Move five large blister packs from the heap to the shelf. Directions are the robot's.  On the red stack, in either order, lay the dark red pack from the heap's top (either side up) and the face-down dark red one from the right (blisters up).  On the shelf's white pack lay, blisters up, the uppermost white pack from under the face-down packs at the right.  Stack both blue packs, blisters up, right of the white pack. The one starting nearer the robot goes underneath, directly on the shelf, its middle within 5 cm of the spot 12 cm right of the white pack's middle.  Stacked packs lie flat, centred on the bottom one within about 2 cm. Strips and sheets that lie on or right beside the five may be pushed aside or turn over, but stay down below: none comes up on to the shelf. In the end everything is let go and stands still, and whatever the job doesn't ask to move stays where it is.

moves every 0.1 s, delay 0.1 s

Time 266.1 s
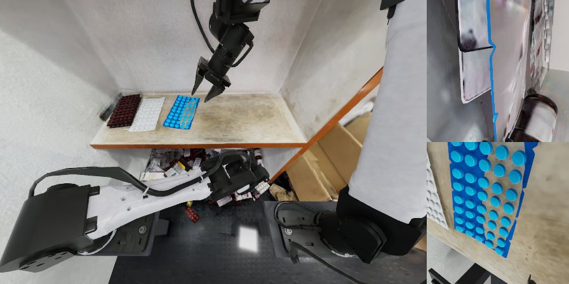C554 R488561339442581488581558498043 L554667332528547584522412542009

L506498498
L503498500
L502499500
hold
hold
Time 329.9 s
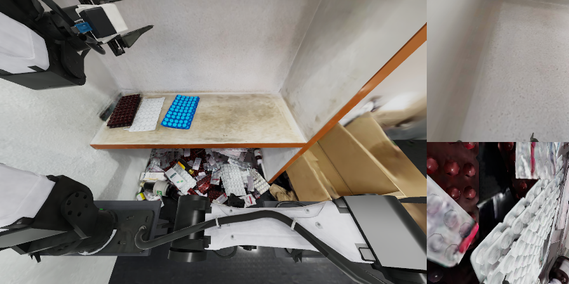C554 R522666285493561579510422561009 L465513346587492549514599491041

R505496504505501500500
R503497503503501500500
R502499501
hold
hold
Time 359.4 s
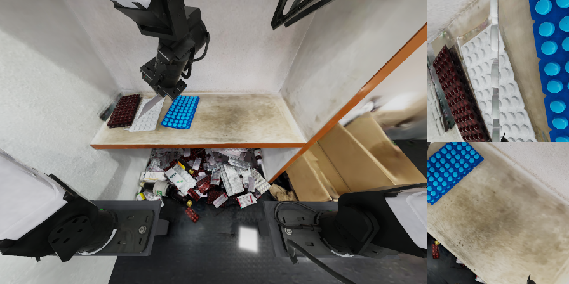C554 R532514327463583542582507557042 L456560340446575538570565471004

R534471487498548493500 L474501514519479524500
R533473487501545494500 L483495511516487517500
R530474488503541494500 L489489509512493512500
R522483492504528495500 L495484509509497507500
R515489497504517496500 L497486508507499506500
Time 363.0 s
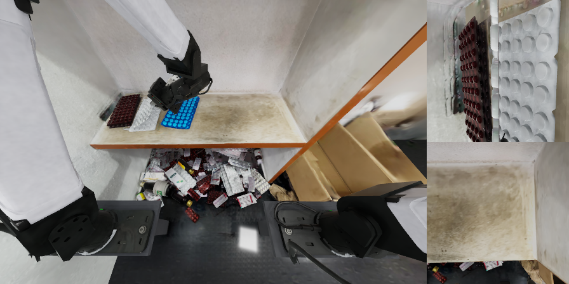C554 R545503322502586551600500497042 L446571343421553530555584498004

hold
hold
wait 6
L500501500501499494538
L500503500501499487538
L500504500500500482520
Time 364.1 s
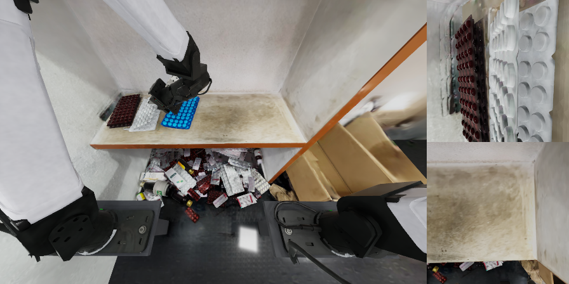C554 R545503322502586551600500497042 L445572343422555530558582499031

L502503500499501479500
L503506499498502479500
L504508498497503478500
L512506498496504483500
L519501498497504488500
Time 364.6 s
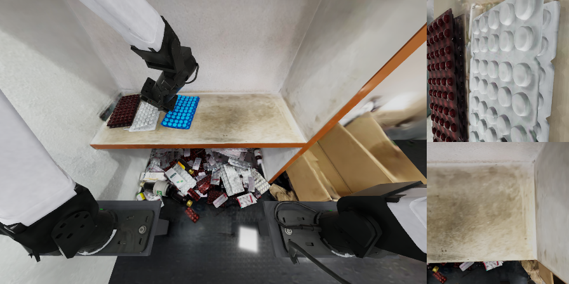C554 R545503322502586551600500497042 L444574343438572530576565503041

L526498500498503493500
L528493501499502495500
L533479503502502496500
L534470502503501497500
L527467492504497497500
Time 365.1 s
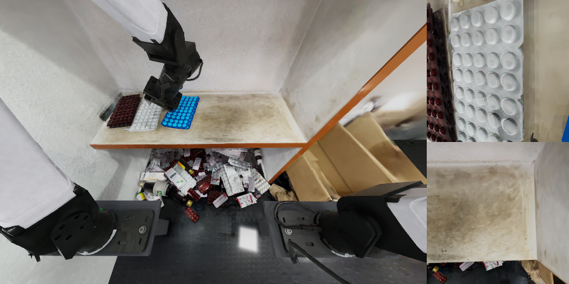C554 R545503322502586551600500497042 L450572340442577527580560498041

L520466486506493496500
L511478468507486496500
L506490454509481496500
L502501446509479497500
L499508444508478498500
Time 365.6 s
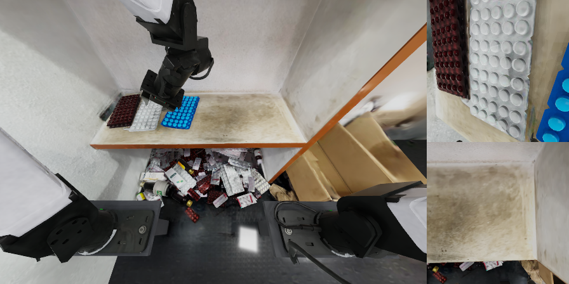C554 R545503322502586551600500497042 L454564327439576521579561507041

L499509451509478499500
L499510454509479499500
L499511458510480499500
L498512460510480499500
L498515462511480499500
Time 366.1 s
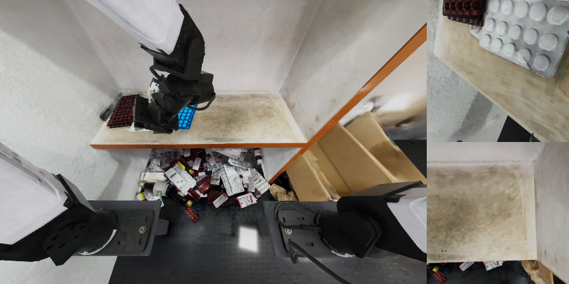C554 R545503322502586551600500497042 L451569308433573510572562530041

L498518462511480499500
L500522465512480498500
L502527469514480497500
L503531472514480497500
L502534472513480497500
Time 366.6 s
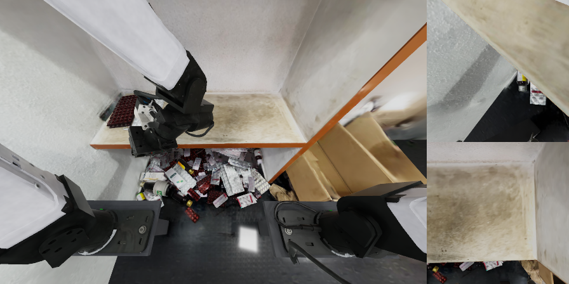C554 R545503322502586551600500497042 L450577295432573506563554555041

L503538474513480496500
L504540475513481495500
L505542477511482494500
L505542477510483494500
L507542479507485493500
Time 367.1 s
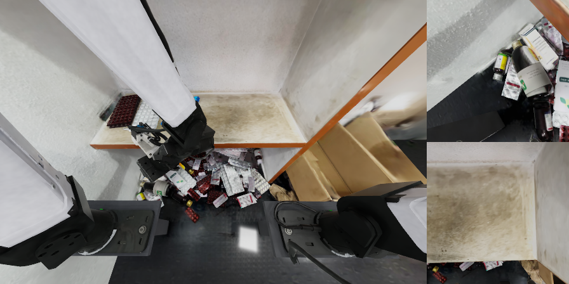C554 R545503322502586551600500497042 L452594288438578507553534578041

L508543480505487493500
L510543482503491492500
L511542483500495492500
L514540488499498492500
L517540492499500492500
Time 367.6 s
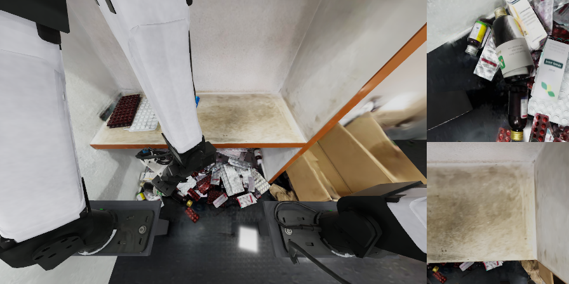C554 R545503322502586551600500497042 L457612286450586510547517587041

L521539497500502492500
L525539503502503491500
L531538509504504490500
L532537511505505491500
L536536514507506492500
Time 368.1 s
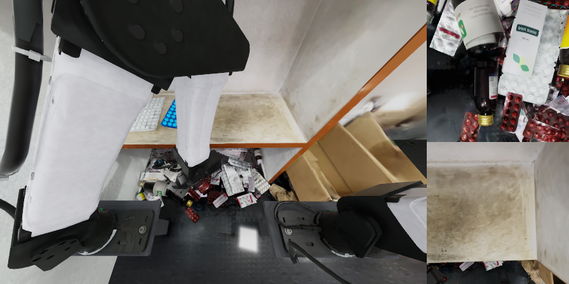C554 R545503322502586551600500497042 L468628289464591519550502586041

L538536516509507492500
L543535521513508491500
L545534523515508492500
L551534526519508491500
L557534529522508490500
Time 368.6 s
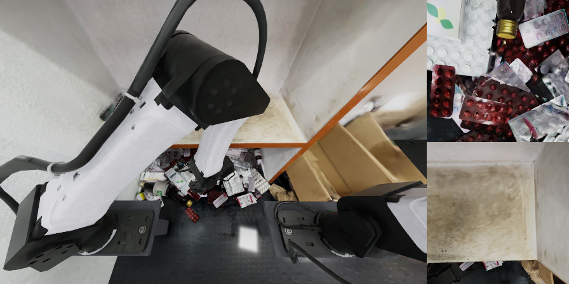C554 R545503322502586551600500497042 L488642300484591538556477580041

L562532530524506488500
L563529530526504487500
L566525529528502483500
L567522527529500481500
L562519524526497480500
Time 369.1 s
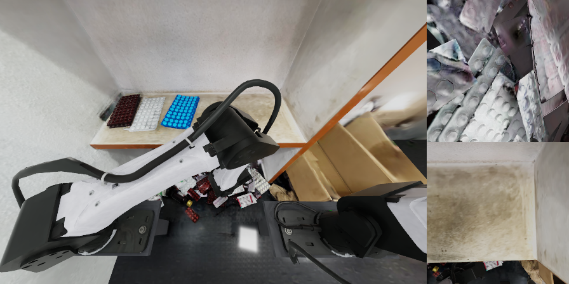C554 R545503322501586551600500497042 L519653315512572569547435560041

L557516521524496479500
L544516517517496481500
L532519513512496486500
L514516505506498493500
L504511499503499498500
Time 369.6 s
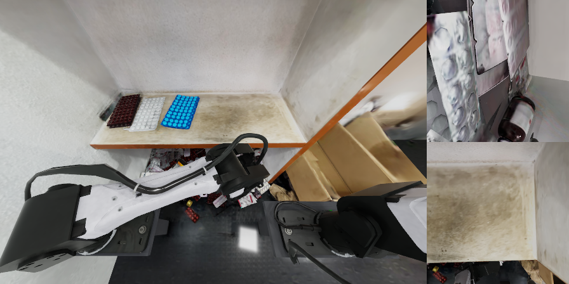C554 R545503322501586551600500497042 L542659325526545586520411540041

L499508495
L499507495
L498509494
L498509494
L498508494
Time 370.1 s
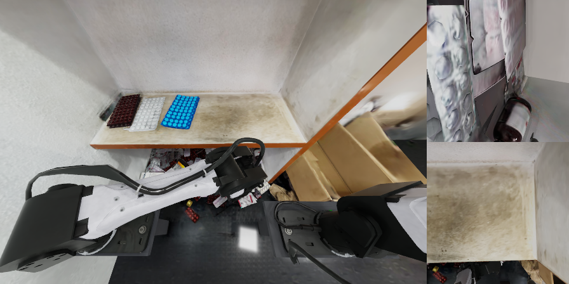C554 R545503322501586551600500497042 L543659326526542587518410539041

L499505495
L500502497
hold
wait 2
L501502506498502501495
L503503512497503501495
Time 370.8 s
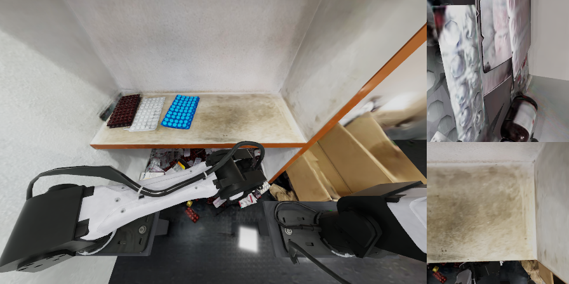C554 R545503322501586551600500497042 L543661324526543587519410539040

L505504517496504501492
L504504522496504501492
L502506523496505501492
L502507521496505502493
L501507513496505502500
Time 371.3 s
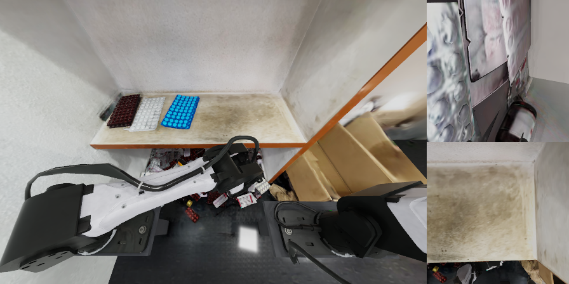C554 R545503322501586551600500497042 L545661331528545585520411541027

L501505512497504501500
L501504512497504501500
L501504514498503501500
L499504511498502501500
L499504509
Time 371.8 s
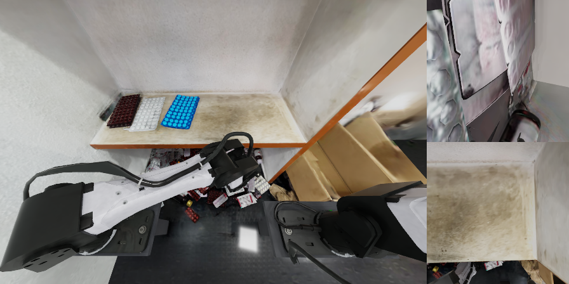C554 R545503322501586551600500497042 L545663335529548583522412543024

L499504510
L498504512
L498503513
L498504511
L498503507
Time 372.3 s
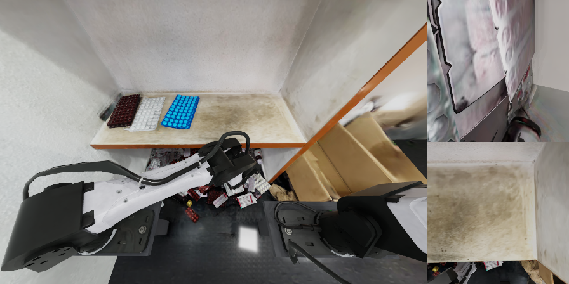C554 R545503322501586551600500497042 L546663338529548583522413543024

L498502505
L498502504
L498502504
L498502504
L498502504
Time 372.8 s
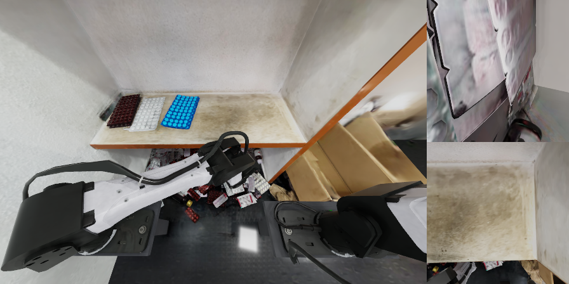C554 R545503322501586551600500497042 L546664338530549582523413543024

L499501502
hold
hold
hold
hold
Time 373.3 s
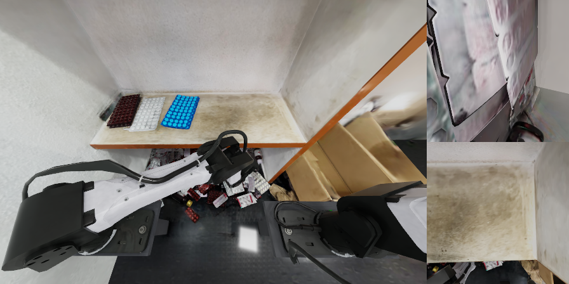C554 R545503322501586551600500497042 L545664339530549581524413544024

L502501502
L505502504499499500500
L506503506
L507503506500498499500
L504505505499497499500
L500507504498497500500
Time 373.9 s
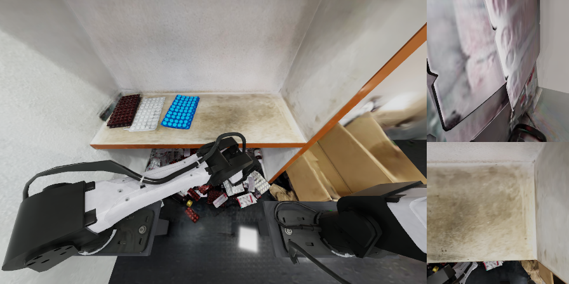C554 R545503322501586551600500497042 L548666341530551581525414545024

L496506502499496499500
L494504502499495498500
L493502502499495498500
L491501501500494499500
L488501501500494499500
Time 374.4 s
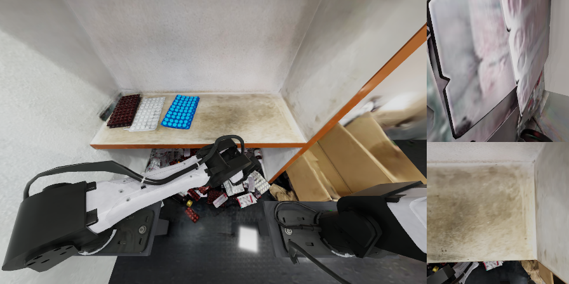C554 R545503322501586551600500497042 L547668341528552581524415547024

L488501501500494500500
L489501500500495500500
L490501500500496501500
L491501500500496501500
L491501500500496501500
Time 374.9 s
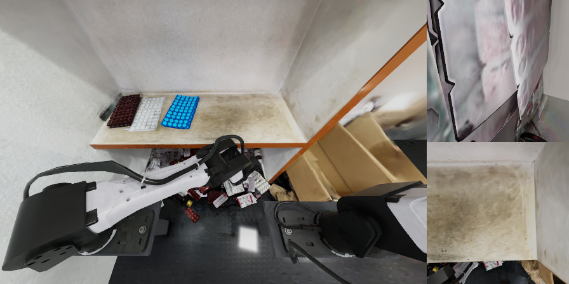C554 R545503322501586551600500497042 L547668341527552581522415547024

L491501500500496501500
L493501499
L495501499
L497501499
hold
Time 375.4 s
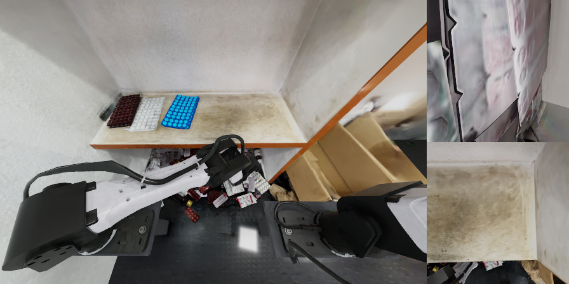C554 R545503322501586551600500497042 L544668341524551583520414547024

hold
hold
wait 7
L499499499500499499500
L496499499501498499500
L494499498501496500500
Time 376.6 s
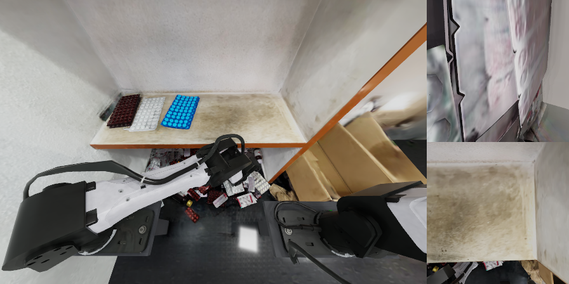C554 R545503322501586551600500497042 L544668341523552583521415548024

L492499498501495500500
L491499498502495500500
L491498498502496500500
L491499498502496501500
L491499498502497501500
